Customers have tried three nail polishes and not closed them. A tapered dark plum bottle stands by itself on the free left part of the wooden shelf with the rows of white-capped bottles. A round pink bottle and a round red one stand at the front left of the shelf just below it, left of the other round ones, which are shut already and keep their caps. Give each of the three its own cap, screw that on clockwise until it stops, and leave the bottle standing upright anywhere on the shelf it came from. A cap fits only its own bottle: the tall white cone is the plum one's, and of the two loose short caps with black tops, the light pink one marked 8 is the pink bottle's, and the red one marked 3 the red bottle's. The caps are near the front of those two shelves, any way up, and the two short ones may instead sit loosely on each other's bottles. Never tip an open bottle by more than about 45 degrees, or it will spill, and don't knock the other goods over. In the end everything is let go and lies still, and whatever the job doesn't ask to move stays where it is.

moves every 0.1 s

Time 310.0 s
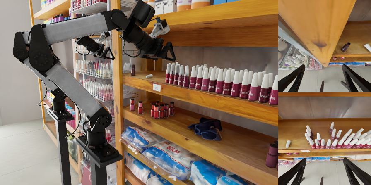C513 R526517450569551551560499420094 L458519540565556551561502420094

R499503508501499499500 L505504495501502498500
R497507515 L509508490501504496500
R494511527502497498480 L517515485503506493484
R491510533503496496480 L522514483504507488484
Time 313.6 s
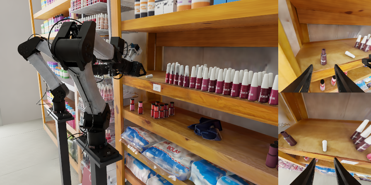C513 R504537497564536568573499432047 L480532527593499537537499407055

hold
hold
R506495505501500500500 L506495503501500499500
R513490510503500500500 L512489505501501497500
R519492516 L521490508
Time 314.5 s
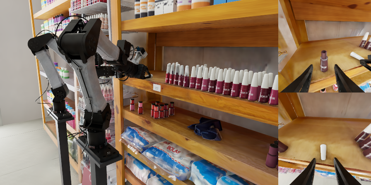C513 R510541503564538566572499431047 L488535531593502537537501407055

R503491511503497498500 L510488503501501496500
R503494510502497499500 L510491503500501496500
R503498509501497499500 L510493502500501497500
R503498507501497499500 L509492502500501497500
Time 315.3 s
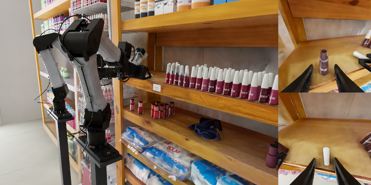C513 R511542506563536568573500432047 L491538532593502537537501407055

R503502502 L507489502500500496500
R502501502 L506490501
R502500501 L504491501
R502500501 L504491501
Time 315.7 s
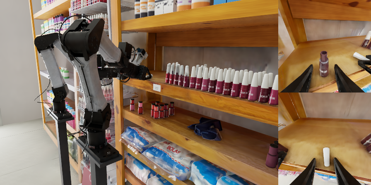C513 R511543506563536569574500432047 L491537532593501537537501407055

L504491501
L504491501
L504492501
L502495500
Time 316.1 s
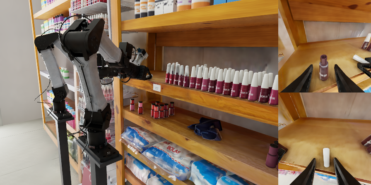C513 R512543506562537569574499433047 L492535532593499537537501407055

hold
hold
hold
R501500500499500500460 L500501500500500501460
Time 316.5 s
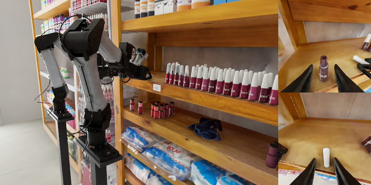C513 R512543507562537569575499433037 L492535533593499537537500407045

R501499500500500500460 L500501500500500501460
R500499500500500500474 L500501500500500501475
R500500500499500500487 L500501500500500501488
R500500500499500500487 L500501500500500500488
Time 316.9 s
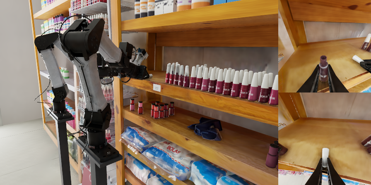C513 R512543507562536569575499433013 L492535533593499537537500407022

R500500500499500500487 L500501500500500500488
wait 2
R499499499 L500500500
R499498499 L500499500
R495495495 L496495498
R492491491 L493491497
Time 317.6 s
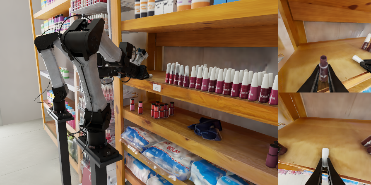C513 R512543506562537569575499433013 L492535532593500537537500407022

R484485481 L481487492
R477479472 L472484489
R473477468 L470491484500501501490
R474482466 L473505481500502504490
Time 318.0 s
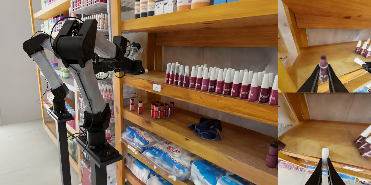C513 R505535500561535571576499435013 L485526529594495534535499406022

R481495469497502502490 L488524477501505509490
R487504473494502504490 L499534474503507512490
R495512478490501506490 L508537470505509512490
R498512483489499507490 L511536468506511511490
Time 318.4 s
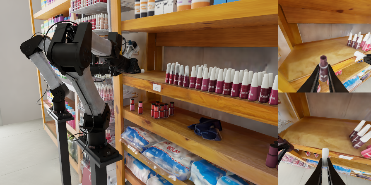C513 R500535493560542569576497436013 L485533520597503526526503403022

R500509485489497509490 L511534466507512509490
R500510486489495510490 L509529465507513506490
R498509490491495508490 L505517473506510502490
R495512491490493508490 L504514472506511501490
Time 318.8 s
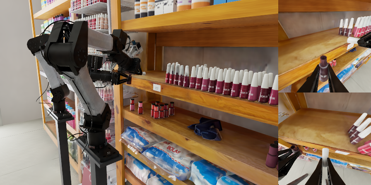C513 R502537489555553565578497437013 L488544510598513515514510401022

R494514490489492508490 L505513469506512501490
R496511489489493508490 L505516467506513501490
R494511488489493509490 L504520464506514502490
R493513487488492510490 L503520463506514501490
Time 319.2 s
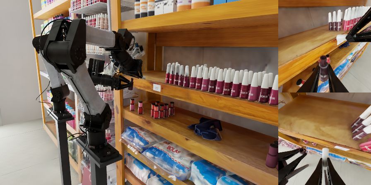C513 R502541485547565560581496441013 L490550500598517503500515401022

R492514484488492510490 L503521460507515501490
R492511488491493508490 L501514471505512500490
R491511487491493508490 L499513472505512500490
R491511486490492509490 L499512469505513499490
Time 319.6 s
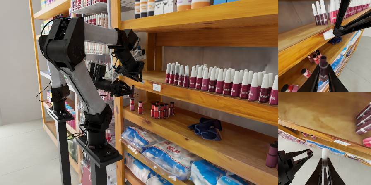C513 R501544481538574555584497446013 L491557491597522492487520403022

R492512483489492510490 L500518461507515500490
R492509487491493508490 L499514469505512500490
R490510485491493509490 L499511470505512498490
R489510483490493510490 L500508468505513497490
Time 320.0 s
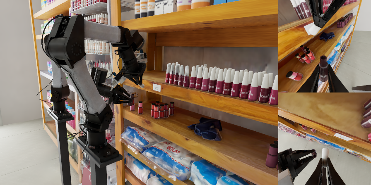C513 R500547476529583548586499450013 L490566482594528481474524406022

R490511480489493511490 L500513461506516497490
R490509485492493509490 L500507468504513497490
R487510483491493510490 L501505469504513496490
R487510480490492511490 L500505466504513495490
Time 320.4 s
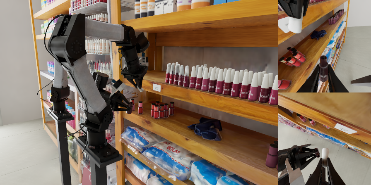C513 R499550471519589541588502453013 L489573472590533470461527412022

R487510478489492513490 L499511461504515496490
R485512472487491516490 L497513463504515497490
R482514467485490518490 L497509468504514496490
R479514462484489521490 L499500479502510495490
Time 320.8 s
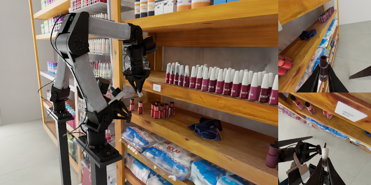C513 R499553463505595529590508457013 L488580463584536460449530420022

R476512462484489521490 L500494486501506495490
R477507471488490517490 L501491492500504495490
R477505475490491516490 L501491494499502495490
R478504477491492515490 L501492494499502495490
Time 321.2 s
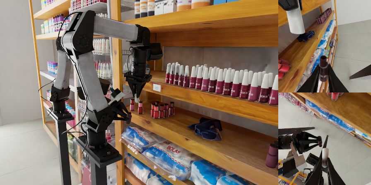C513 R496556455490598517591516462013 L488580461583535458447531421022

R480504477491493515490 L501493495499502496490
R481507483493494513490 L500495496500502497490
R483507488495495511490 L500497498
R484507492496496509490
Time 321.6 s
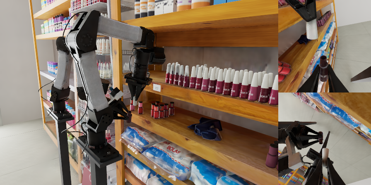C513 R494558451482598511591521465013 L488578460584533456447533422022

R484508492496498509490
R484510494497499508490
R483511495497499508490
R485511497498499507490
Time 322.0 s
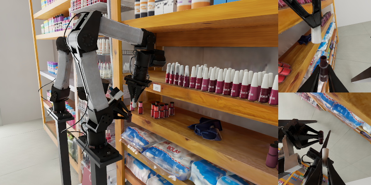C513 R493560450479597509591523466013 L488578460584532456447533422022

R487509498498500506490
R488507498499500506490
R487505498499500506490
R487504497499500506490
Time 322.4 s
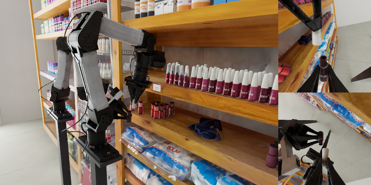C513 R494561451479597509591523466013 L488578460584532456447533422022

R487504497498500506490
R487504497498500506490
R488503497498500505490
R491501497499500504490
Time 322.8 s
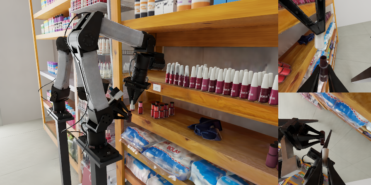C513 R492562451476597509591525466013 L488578460584532456447533422022

R493500497499500503490
R496499497
R498499498
hold
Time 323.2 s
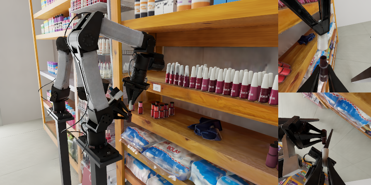C513 R490562450474596508590527466013 L488578460584532456447533422022

hold
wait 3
R500503502501499502490
R499505503502498505490
R499508504503497507490
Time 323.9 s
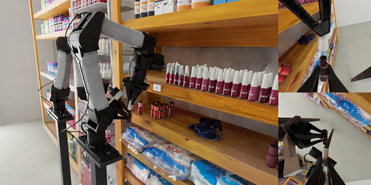C513 R490562451471595508589530467013 L488578460584532456447533422022

R499508504503496507490
R499508504502497505490
R500508505502497502490
R501506504502498501490
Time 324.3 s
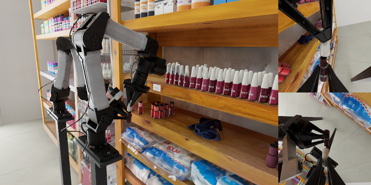C513 R489564451466594508588535468013 L488578460584532456446533422022

R502505504
R503503504
R503503504
R503503503
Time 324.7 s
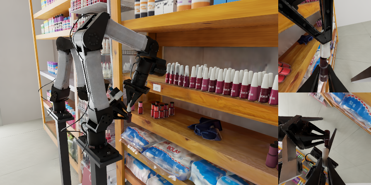C513 R489565451465593509588536468013 L488578460584532456446533422022

R503503503
R503503502
R502502502
hold
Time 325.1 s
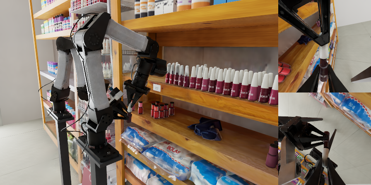C513 R489565452466593509588535470013 L488578460584532456446533422022

hold
hold
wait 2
R498504503500499500490
R496508506500498500490
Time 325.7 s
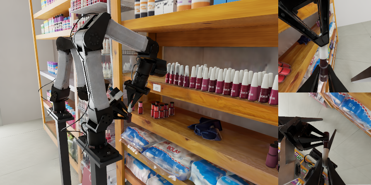C513 R489566452466594509589535470013 L488578460584533456446533422022

R496513508
R497514510
R497513509
R498510507500503500490
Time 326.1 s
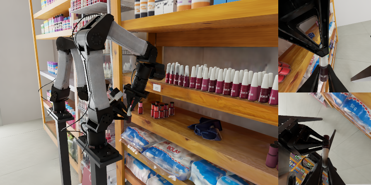C513 R489571454466594508590535472013 L488579460583533456446533423022

R500504506500510504490 L499501502500498499490
R502499506499517507490 L497502504501496499490
R501499505498523511490 L496502504501495498490
R500498504498526512490 L495503504501494498490
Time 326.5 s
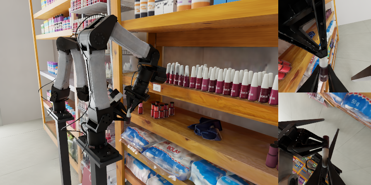C513 R488572455460591512582541460013 L487580460585534459448534422022

R501496504497526512490 L496502504501494498490
R502495504497526512490 L497502504500494498490
R501497503496526512490 L498500503500495498490
R500498502496527513490 L498500502500494498490
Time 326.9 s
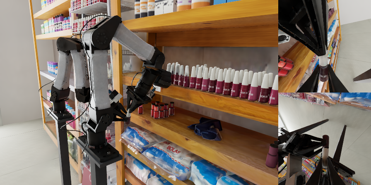C513 R487572455453586520564549440013 L487581461587533464453537420022

R499498502495527513490 L498500502500494497490
R498498501495527514490 L498500502499495497490
R499498502495526514490 L498499503499495497490
R499498503496527514490 L499497503499494497490
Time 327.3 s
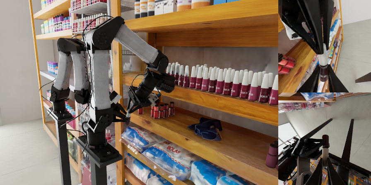C513 R487572455448581529540552425013 L487581461589531467457539419022

R499498504496527514490 L500496501499494497490
R500498504496527514490 L501496501499494497490
R501497505497526513490 L503495502498494496490
R501496505497526513490 L504494501498494495490
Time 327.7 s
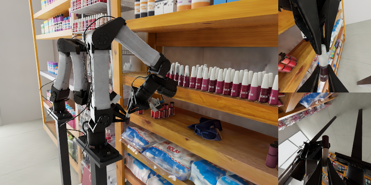C513 R486572456447575539513552416013 L487581461591529471461540417022

R501497505497526513490 L505492499498494495490
R501496505497527514490 L507489498498493494490
R501495505497527514490 L507488498497493494490
R501495505497527514490 L507488499497494494490
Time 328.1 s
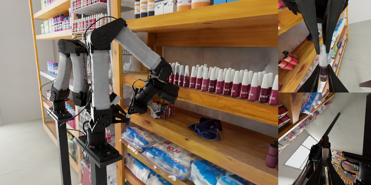C513 R487572456448570549484548414013 L487582461593528477466542416022

R500494505497526513490 L506487499497494493490
R500494505497526513490 L506487498497494493490
R500493505497527514490 L506487497497494493490
R500494504497527514490 L506487497497495493490
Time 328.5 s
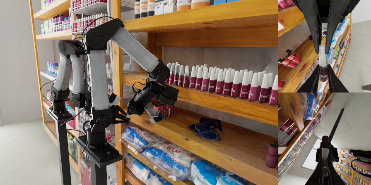C513 R487572457454566559458542420013 L487582461595526482472544414022

R499494504497527515490 L505487498497495493490
R499494504497527515490 L505487498497495493490
R500493504497527515490 L505487497498495493490
R500493504497527516490 L506487497498495493490
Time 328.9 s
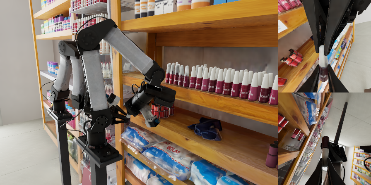C513 R487572458463564567434533432013 L488581461596523486477544413022

R500494504498526516490 L505488497498495493490
R500495504498526516490 L505489498498494494490
R499495504498527517490 L504490498498495494490
R500494504498527517490 L505489498498495494490
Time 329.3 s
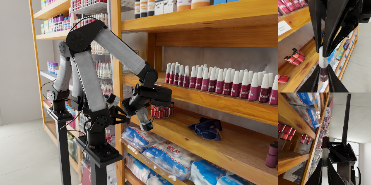C513 R488572459473562574416522450013 L488581461598520491483545413022

R500494503498527517490 L504489498498495494490
R500494503498527518490 L504490497499495494490
R500495503498527518490 L504490497499495494490
R500495503498527518490 L504491497499495494490
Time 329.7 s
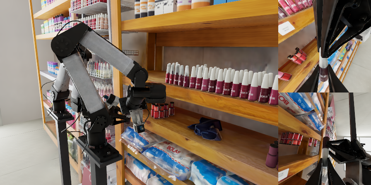C513 R488571459485562577404510473013 L488580461598517496489546412022

R500496503498528519490 L504491496498496494490
R500497502498528520490 L503491496499496494490
R500497502499520516490 L503492496499498495490
R500498502500512512490 L502493495499499497490
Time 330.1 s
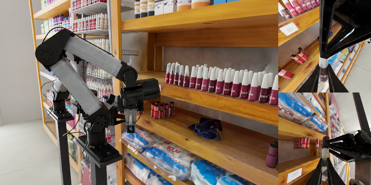C513 R489570459495562579400497496013 L489580462599513500494547412022

R500499502500506508490 L502494495
R499499502500503504490 L502495495
R499499502500502503490 L502495495
R499499502 L501495495
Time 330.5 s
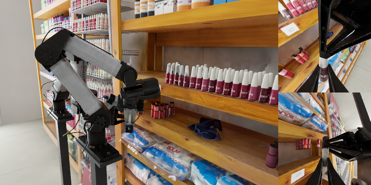C513 R490570460496562579400493500013 L489579462599513502495547412022

R498500501 L501495494
R498500500 L501496494498502498490
R498500500 L501496494498502498490
R498500500 L501496494498503498490
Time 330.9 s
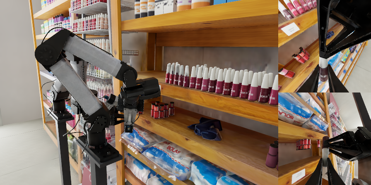C513 R490570460496562579400492501013 L489579462599513503496547412022

R498500500 L501496494498503498490
R498500500 L501496494498503498490
R501492499500499499514 L501496494498503499490
R503485497501499498511 L501496495499503499490
R504484497501499498509 L500496495499502499490
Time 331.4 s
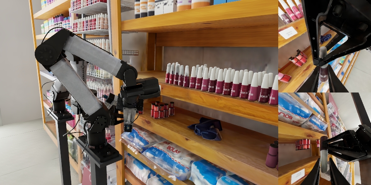C513 R489569460494561579400490500024 L489577457599510495492544411022

R506487497501500497500 L499501507
R507491498500500496500 L498508518503493503490
R508493498500500495500 L498509518504493504490
R509493498500501495500 L497509516504494504490
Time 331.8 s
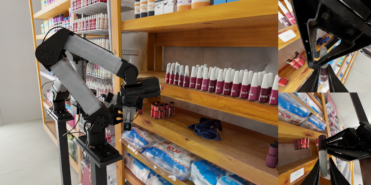C513 R488568459492561579401489499024 L489577456599510494490544411022

R509494498501494491500 L497508519503495504490
R509495499502489489500 L498505519502496504490
R506497499502488490500 L499502516501498503490
R503500499502485489500 L500500508500501503490
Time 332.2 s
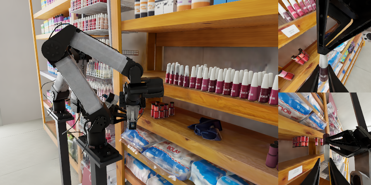C513 R490567459489561579401495490024 L488578462599513499493547412022

R501499499503482487500 L500501502499503503490
R501498500503478485500 L500502498499505503490
R500499500503476484500 L499503496499506503490
R498500500503475484500 L499504496499506503490
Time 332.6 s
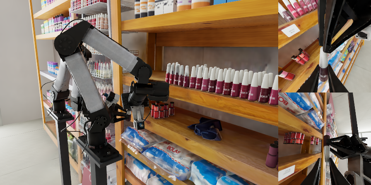C513 R490567459481560578404506472024 L488578463599515497491547412022

R496500500503475484500 L499503497498506503490
R496501499503474485500 L500502497498506503490
R496502498502474485500 L500502496498506504490
R496503497502475485500 L499502496498506504490
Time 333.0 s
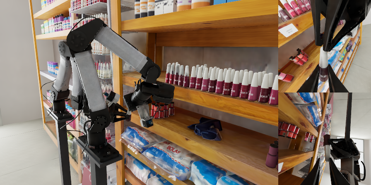C513 R490566460471559575415520451024 L488578463598517493486546412022

R495503496502475485500 L499503496498507504490
R495503496501475485500 L498504496498507504490
R496503495501474486500 L499504496498507504490
R495504495501478488500 L499503492498507503490
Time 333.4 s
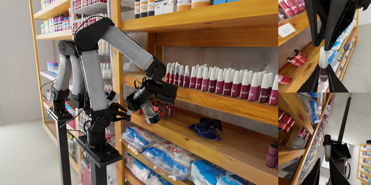C513 R490567460463561570432533435024 L488578463597519489481545413022

R494506493500482491500 L500502490498506502490
R492506493500485493500 L501502488498506502490
R493506493499487495500 L502501487497506501490
R495505495499490496500 L502500488497505501490
